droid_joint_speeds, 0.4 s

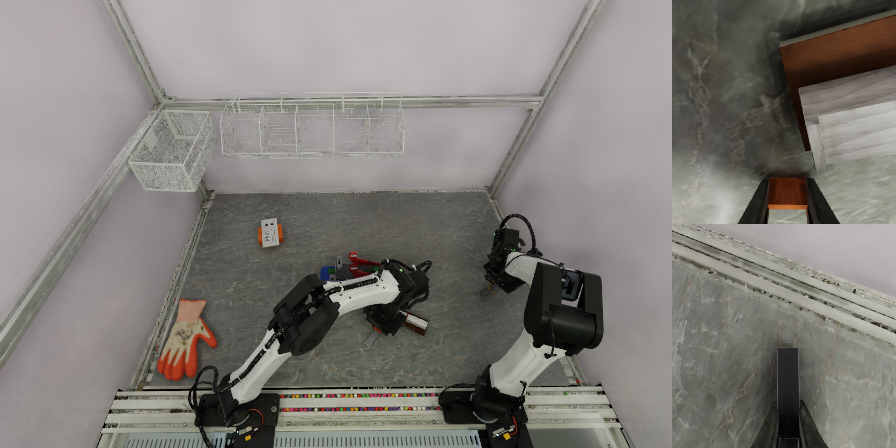R joints -16 102 56 -21 25 45, 342 -476 25, 22 -49 -84, -91 -41 0, 14. L joints -61 131 105 -70 2 -20, 196 -65 16, -9 7 -99, -66 -75 0, 25. Camera -118 54 881, 63 0 -78, -1 -100 -1

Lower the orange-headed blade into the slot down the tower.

[0.04, -0.28, 0.06, -0.25, -0.15, -0.31, 1.00, 0.07, -0.31, -0.05, -0.01, 0.05, 0.22, 1.00]
